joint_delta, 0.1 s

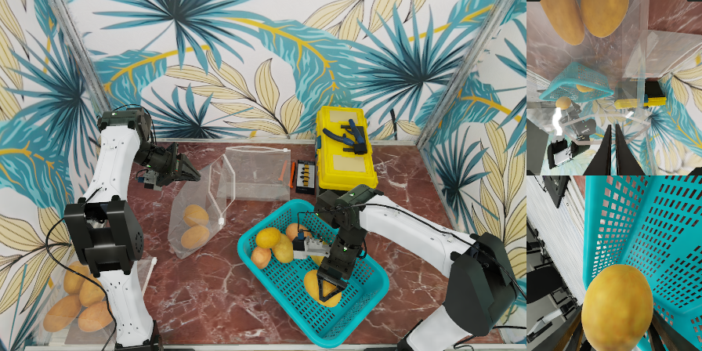R joints 34 93 71 -83 -29 -28, 137 -107 138, -48 27 -83, 72 -42 -55, 68. L joints 6 115 117 -91 46 -85, 393 222 235, 8 -72 -69, 100 5 6, 4. Camera -118 68 875, 63 -3 -78, -1 -100 3

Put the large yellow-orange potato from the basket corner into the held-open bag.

R488482533446507484478 L500502499501498501496
